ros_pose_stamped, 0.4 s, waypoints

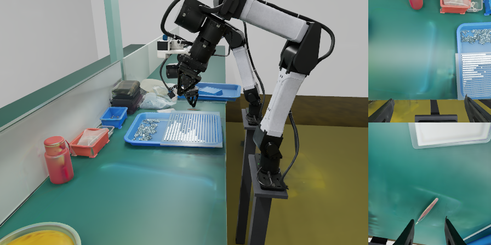R 308 -301 35, -14 -7 -99, 40 -92 0, 38. L 275 274 302, 46 -1 -89, 0 -100 2, 92. Camera 173 1017 527, 12 -90 -41, -99 -13 0
right_pose: {position: {x: 0.3076, y: -0.3007, z: 0.0348}, orientation: {x: 0.976, y: 0.201, z: -0.078, w: 0.018}}
right_gripper: {position: 0.0377}
left_pose: {position: {x: 0.2751, y: 0.2744, z: 0.3025}, orientation: {x: 0.971, y: 0.004, z: 0.239, w: 0.007}}
left_gripper: {position: 0.0918}

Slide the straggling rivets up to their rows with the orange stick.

right_pose: {position: {x: 0.2976, y: -0.2990, z: 0.0164}, orientation: {x: 0.975, y: 0.202, z: -0.090, w: 0.013}}
right_gripper: {position: 0.0371}
